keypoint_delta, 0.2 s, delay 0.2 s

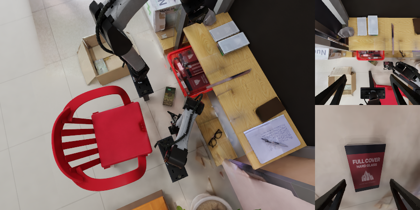R 165 1180 58, 16 99 7, 92 -17 35, 93. L 143 467 462, 44 88 17, 38 -1 -93, 93. Camera 1232, 0 98 20, 100 0 0

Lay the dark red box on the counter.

R499512498493500495501501499 L500500500
